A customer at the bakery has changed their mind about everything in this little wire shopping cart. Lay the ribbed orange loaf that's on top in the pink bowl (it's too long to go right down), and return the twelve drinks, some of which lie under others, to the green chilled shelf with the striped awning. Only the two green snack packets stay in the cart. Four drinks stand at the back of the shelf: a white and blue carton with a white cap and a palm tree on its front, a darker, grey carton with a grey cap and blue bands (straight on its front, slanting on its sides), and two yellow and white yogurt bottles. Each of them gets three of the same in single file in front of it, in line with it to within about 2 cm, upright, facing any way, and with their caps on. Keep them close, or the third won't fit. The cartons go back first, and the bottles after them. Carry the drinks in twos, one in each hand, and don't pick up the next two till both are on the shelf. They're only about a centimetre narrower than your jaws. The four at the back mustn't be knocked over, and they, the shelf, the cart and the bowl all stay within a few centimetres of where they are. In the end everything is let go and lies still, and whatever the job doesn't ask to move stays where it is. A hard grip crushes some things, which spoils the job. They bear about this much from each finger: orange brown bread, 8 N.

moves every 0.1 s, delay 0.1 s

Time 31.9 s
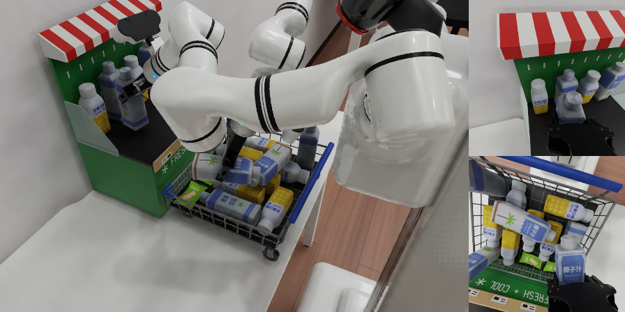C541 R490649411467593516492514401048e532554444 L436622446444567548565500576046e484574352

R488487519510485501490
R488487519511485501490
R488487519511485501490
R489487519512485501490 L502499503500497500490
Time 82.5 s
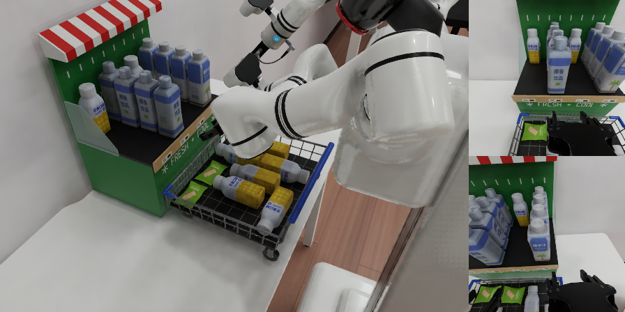C541 R503632485450583525544499590054e577563505 L484644436436570532545501589055e502592371

R520513512495501491500 L515511498494500488500
R524517510494500488500 L519514497493500485500
R518512510496502492500 L513508499496500490500e494488505
R513513502495501492500e502493501 L513508499495500489500e492485505
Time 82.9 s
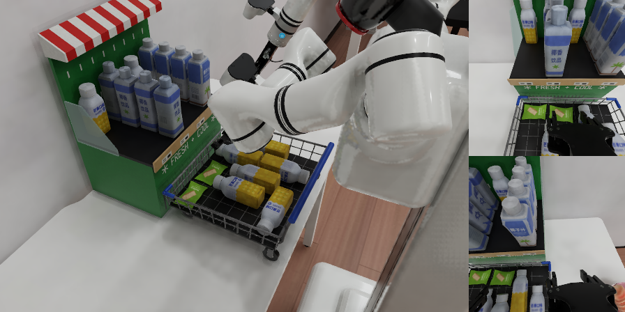C541 R511637490462590520545499589054e582560507 L491649435449582526545500589055e502589372

R516519495493499488500e496495500 L515510497493501486500
R516522491493501486500 L517512497493499483500
R513522485492501486500 L517512497492499483500
R510523476492500486500 L516510497492499483500e494485506
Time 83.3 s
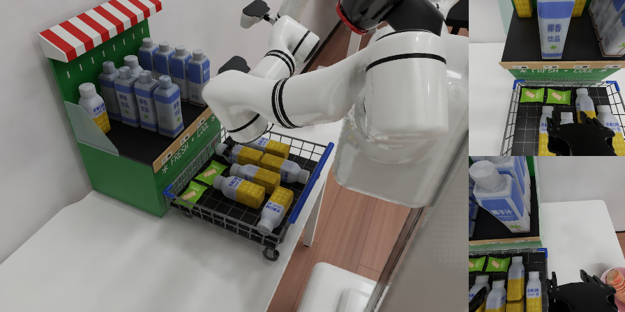C541 R518646486480597510544500590054e579560506 L498654433470594515546501589055e500585374

R508523474493500486500 L516510497492499482500e494483507
R504514481495499492500 L506504500495499491500
R503512481496500492500 L506505499496498492500
R504516475495500490500 L514507498494500487500
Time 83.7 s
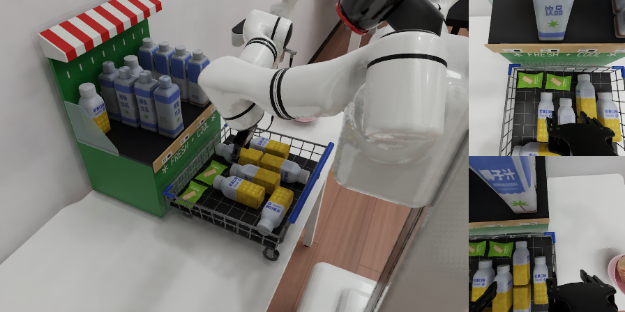C541 R520653478495600503545500589054e570564503 L504658432488599506546500589055e499581376

R502514475495499492500 L510506499495499489500
R501511481496500493500 L508505500496499491500e499489507
R501510481497500493500 L509505499496500491500e500489507
R501510480497500494500 L504504499496499493500
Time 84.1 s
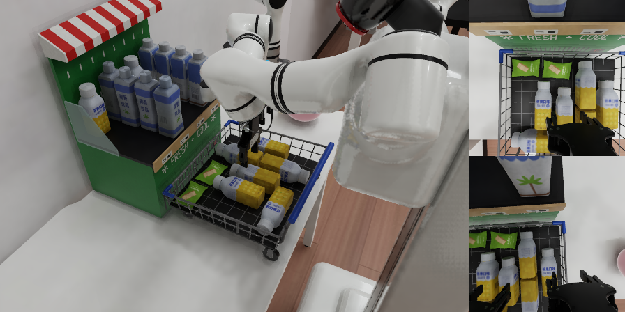C541 R520658469506600496544501590054e563568498 L508661431504600499547500588055e500579379

R501508484497499495500 L505503499497499494500
R501505491498499497500 L505502500498500496500
R500504492499500497500 L503501500499500497500
R501504492 L504501501499500497500
